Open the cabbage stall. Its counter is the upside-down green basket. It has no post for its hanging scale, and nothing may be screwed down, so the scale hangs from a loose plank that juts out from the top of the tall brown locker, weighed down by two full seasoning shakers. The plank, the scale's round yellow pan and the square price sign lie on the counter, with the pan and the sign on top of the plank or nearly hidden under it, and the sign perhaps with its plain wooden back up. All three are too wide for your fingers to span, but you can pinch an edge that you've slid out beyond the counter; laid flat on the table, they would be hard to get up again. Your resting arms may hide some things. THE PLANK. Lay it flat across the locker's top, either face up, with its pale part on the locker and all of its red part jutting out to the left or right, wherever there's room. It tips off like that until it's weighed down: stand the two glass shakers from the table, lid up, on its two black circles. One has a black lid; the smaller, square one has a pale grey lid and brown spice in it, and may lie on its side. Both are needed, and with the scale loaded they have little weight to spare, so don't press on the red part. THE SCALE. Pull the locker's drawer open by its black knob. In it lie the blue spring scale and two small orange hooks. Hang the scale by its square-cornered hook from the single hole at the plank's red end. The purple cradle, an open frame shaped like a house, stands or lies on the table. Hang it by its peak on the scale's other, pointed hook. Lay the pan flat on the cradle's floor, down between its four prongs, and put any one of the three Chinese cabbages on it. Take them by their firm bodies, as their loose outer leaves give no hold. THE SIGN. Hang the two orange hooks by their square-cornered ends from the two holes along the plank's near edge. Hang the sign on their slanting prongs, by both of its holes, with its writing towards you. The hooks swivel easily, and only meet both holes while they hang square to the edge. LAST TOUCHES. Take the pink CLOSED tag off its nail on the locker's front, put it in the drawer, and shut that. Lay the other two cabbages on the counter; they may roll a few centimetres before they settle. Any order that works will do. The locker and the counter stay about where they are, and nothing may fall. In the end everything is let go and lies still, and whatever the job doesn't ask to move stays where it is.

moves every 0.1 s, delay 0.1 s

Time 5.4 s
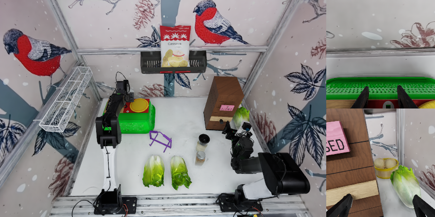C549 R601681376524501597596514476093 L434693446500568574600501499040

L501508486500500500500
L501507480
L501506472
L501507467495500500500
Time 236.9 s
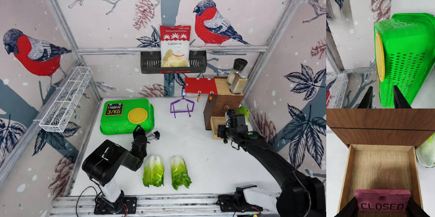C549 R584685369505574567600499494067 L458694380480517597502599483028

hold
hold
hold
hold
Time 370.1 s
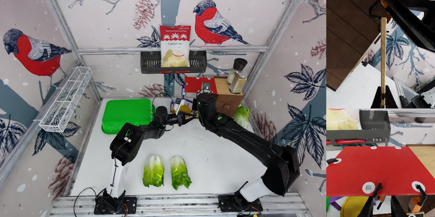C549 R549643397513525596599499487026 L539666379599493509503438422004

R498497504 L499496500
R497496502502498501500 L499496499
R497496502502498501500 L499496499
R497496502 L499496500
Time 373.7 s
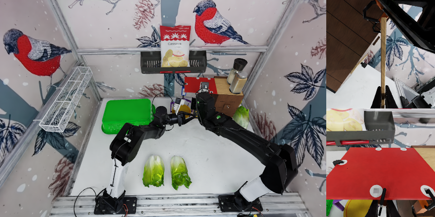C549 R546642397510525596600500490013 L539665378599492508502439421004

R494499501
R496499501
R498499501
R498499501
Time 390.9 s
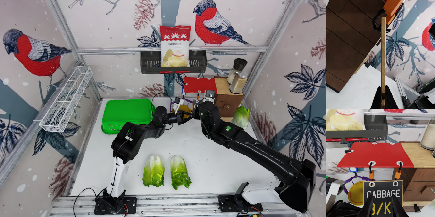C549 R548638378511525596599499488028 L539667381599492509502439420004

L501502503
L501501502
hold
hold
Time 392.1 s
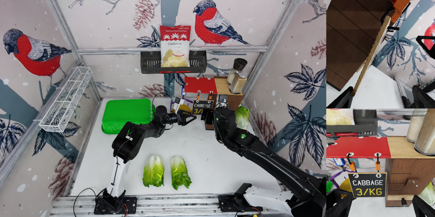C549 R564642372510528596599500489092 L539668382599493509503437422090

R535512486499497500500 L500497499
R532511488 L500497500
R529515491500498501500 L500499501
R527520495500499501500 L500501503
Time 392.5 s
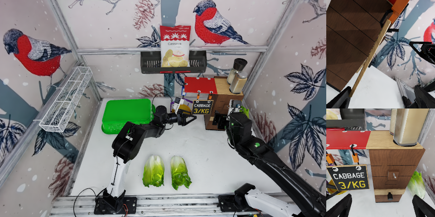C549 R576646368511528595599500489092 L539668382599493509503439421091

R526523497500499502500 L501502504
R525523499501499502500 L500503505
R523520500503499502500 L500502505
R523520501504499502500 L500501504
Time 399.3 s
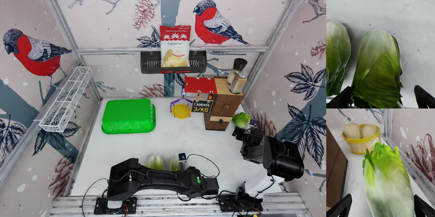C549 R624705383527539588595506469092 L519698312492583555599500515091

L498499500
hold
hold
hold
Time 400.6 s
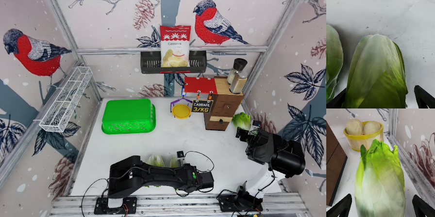C549 R628708384516539591598506480093 L519706319495583555599497514091

R499501502502498499500 L497517508
R499502502 L498516507499500502500
R499503501 L498515506
R498506501 L497516506
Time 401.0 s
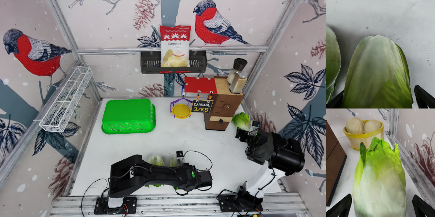C549 R629710384516539591598506480093 L518708321493583555599498515091

R497506500501499500500 L497515506
R497504500 L497514505499500502500
R497501500 L497512504
R497501500 L497511503
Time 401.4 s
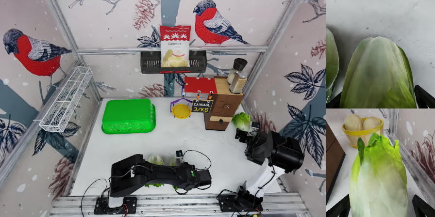C549 R629711385516539591598506480093 L518710322493583555599498515091

R497500500 L498510502
R497500500 L498509502
R497500499 L498510502
R496500499 L497509502
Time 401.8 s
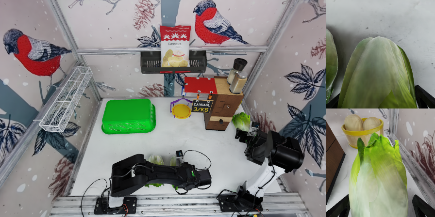C549 R629711385516539591598506480093 L518711322493583555599499515091

R496501499 L498506501
R496502499 L500502500
R497503498
R497503498
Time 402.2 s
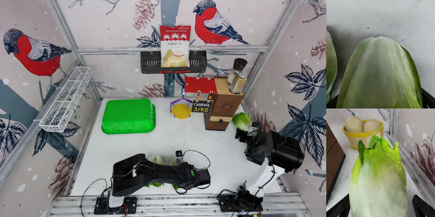C549 R629711385516538591598506480093 L517712323492583555599500515091

R498502498
hold
hold
hold
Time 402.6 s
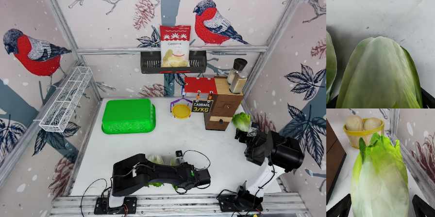C549 R628711384516538591598506481093 L517712323492583555599500515091

hold
R500500500500500500460 L500500499500500500460
R500500500500500500460 L500500499500500500460
R501500500499500500460 L500500499500500500460
R501500500499500500460 L500500499500500500460
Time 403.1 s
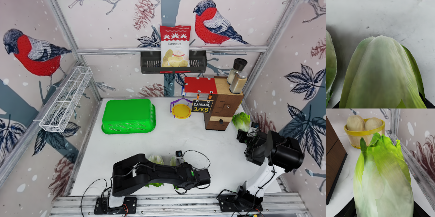C549 R628711384515538591598506481068 L517712322492583555599500515072

R501500500499500500460 L500500499500500500460
R501500501500500500460 L500500499500500500460
R500502500499500500490 L498500499
R500503500498500501490 L497500499500500502490
R500496499 L494491500
R500489499 L492482500500500504490
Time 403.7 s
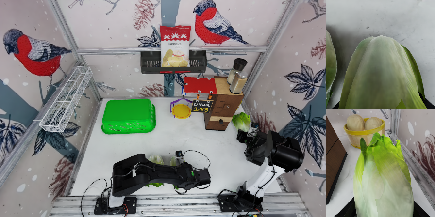C549 R628712384515538591598507481068 L517712322492583555599500515072

R499476499497500502490 L492468500500501504490
R500465499497501502490 L495455500501501503490
R499457497497504504490 L496445507501503499490
R499454495497507505490 L491441513501505498490
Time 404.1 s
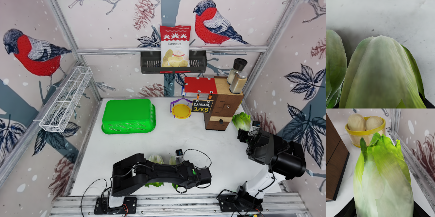C549 R627702382514543589598508480068 L516704323489583554599504513072

R495468486494510508490 L482446520501506498490
R491482479491513511490 L476452526501506499490
R491493476490514512490 L475459527501506500490
R490497472489516512490 L474464527501506500490
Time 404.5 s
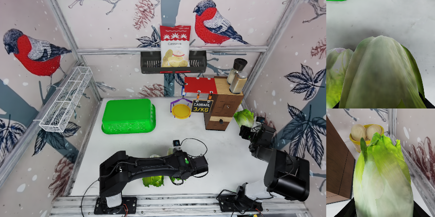C549 R623696378517549585595514473068 L510692330492584554599502511072

R490498470490517511490 L474467526501507500490
R490497469490517510490 L475468526502507499490
R489497466490517509490 L474473529502507499490
R487499463489518509490 L475477532502506498490
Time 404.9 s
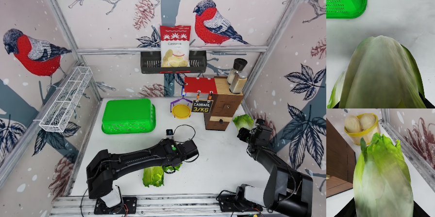C549 R618695369522560577589520459068 L501684338493584554600503508072

R486498462489518508490 L476481534503506498490
R483495463490515506490 L478483534503506497490
R481492465490513504490 L479483534504506496490
R479487467492512502490 L479482536504506496490
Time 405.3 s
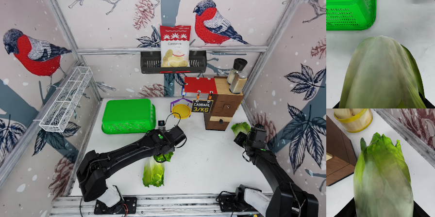C549 R610697358524571567583521448068 L491682349493584553600504507072

R489486478495510500490 L488483526505506496490
R488485482497508499490 L489482526505506496490
R483485484498505498490 L486482529505506496490
R473482484499501497490 L481480535505505495490
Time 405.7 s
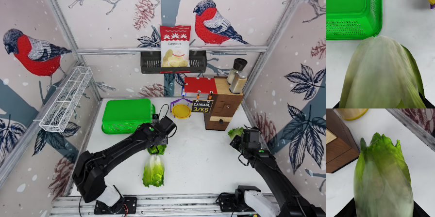C549 R601696351524576560582517446068 L485681357494585552600505504072

R484481490501503497490 L486479529507503495490
R485481492502503496490 L489477529507504495490
R481482494503501495490 L489475533508505495490
R470481495504497495490 L484473540508504494490
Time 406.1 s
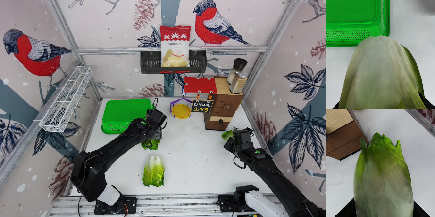C549 R591694347521577560586515451068 L476681364494586550600505504072

R482482498504500496490 L488475535509503495490
R483481501505501495490 L491477535508504496490
R480482503506501494490 L490479536507504496490
R468480504507497494490 L486478542507504496490
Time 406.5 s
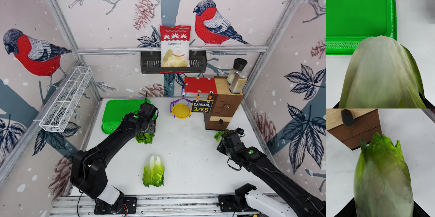C549 R580692346517577561591512460068 L469679372495586551600504504072

R478481505507500496490 L487478536508502497490
R480480508509502495490 L491478535509503497490
R477480510510503495490 L493479537509503497490
R468479511510501494490 L491479544509503496490
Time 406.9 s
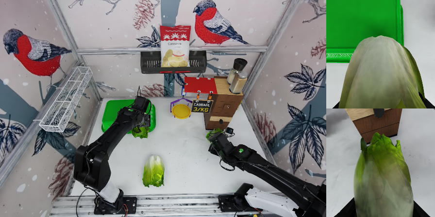C549 R567690346515575564594509468068 L462678382495586550600503505072

R477480510510503495490 L492479539509501497490
R478479511512505495490 L494480538508502497490
R477479512513505495490 L497480539508503497490
R468479514513504494490 L495481544508502497490
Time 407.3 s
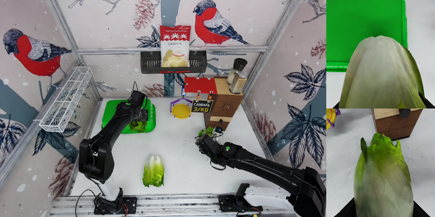C549 R557689348516572568595507471068 L459677390495586551600502505072

R480480512512505495490 L494483534507501498490
R480479513514506495490 L494485533506502499490
R478478512515507495490 L494484534506502499490
R468477514516506494490 L492483541506502498490
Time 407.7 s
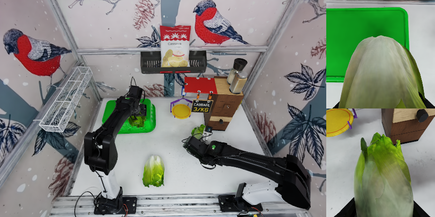C549 R544687350518566572596505472067 L456678401495586551600502506072

R464477514517506494490 L489484544506501498490
R467476513519507494490 L489485544506502498490
R468476513520507494490 L490485543506502499490
R468476512520506494490 L492486539507502499490
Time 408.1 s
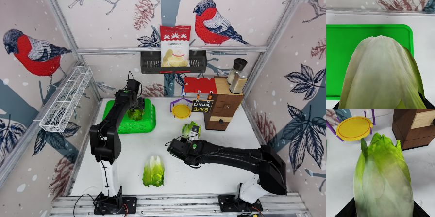C549 R529686353521558579595506470067 L451678413495585552600502506072

R468476512520506494490 L494487537508501499490
R469476511520505494490 L495487534509501498490
R469477513519505494490 L496496525508501498490
R471479514518505494490 L497504517507501498490
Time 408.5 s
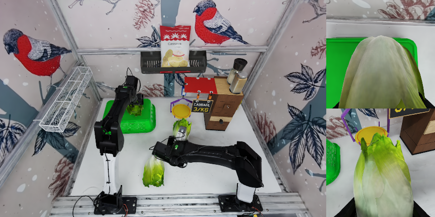C549 R515684356524548584594508468067 L450680420495585553600501507072

R483480512515505494490 L499502512506501499490
R494482516513505494490 L501495511507501499490
R502482520511504494490 L501485514509501499490
R503482518510504495490 L501484514509501499490
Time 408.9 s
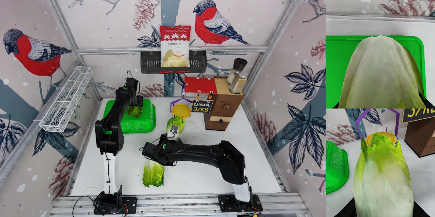C549 R509684359527544586594510466067 L449683420495586552600502507072

R507487519507503495490 L501488513509501499490
R509490519506503494490 L501491513509501499490
R510492517505502494490 L501493512508501499490
R508492513505501494490 L501492509507501499490
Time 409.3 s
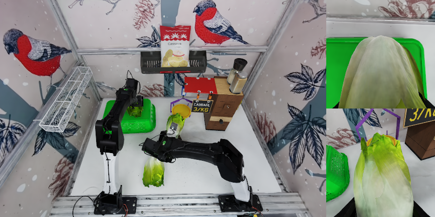C549 R510683363528543586593511464067 L449686421495585552600502506072

R506493507505501494490 L501491509507501499490
R506493504504501494490 L500493507505501499490
R507493503504501494490 L501493506505500499490
R507493502504501494490 L500494505504500499490
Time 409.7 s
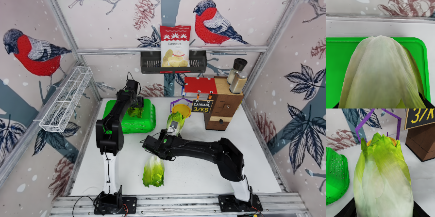C549 R510683365528543586593510464067 L449687421495585553600502506072

R507493502504501494490 L500496504504500499490
R507493502504501494490 L500496503503500499490
R506494502504501495490 L500496502
R505495501503501496490 L500496501
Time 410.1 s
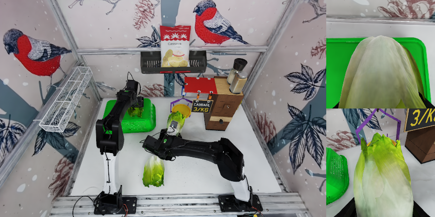C549 R511682365529540587593509465067 L449687422496584554600501506072

R504498501502501497490 L500496501
R503500500 L500496501
L500496501
L500496501
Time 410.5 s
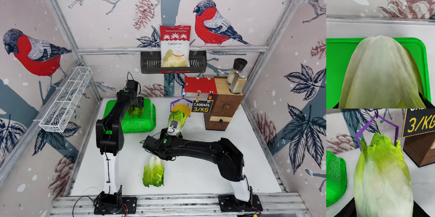C549 R512681365531537588593507464067 L449687422496584555600501506072

R500502500 L500496500
R500502500 L500496500
L500496500
L500496500
